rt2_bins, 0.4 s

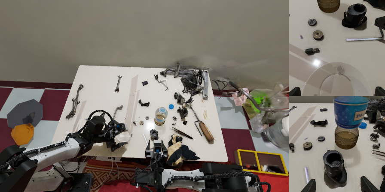R 181 -14 48, 96 -1 -27, -1 -100 2, 60. L 221 155 51, 24 -73 -64, -95 -32 0, 94. Camera 20 47 823, 49 0 -87, 1 -100 1

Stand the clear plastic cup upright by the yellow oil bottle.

0 128 128 128 128 128 128 96 129 127 129 128 128 128 0
